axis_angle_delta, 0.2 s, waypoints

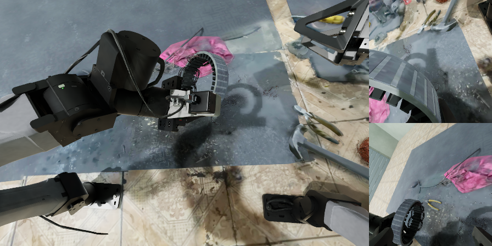R 313 -194 306, 51 77 -38, 39 -60 -70, 92. L 204 -17 198, 15 -81 -57, -95 4 -32, 17. Camera 52 1 539, 33 5 -94, 6 -100 -3

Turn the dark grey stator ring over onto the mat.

right position: -1.7 -0.1 -3.4; rotation: -0.02 1.00 -0.05 8.2; gripper: 9.2
left position: 0.1 -0.1 -2.6; rotation: 0.98 -0.02 0.21 12.5; gripper: 0.0
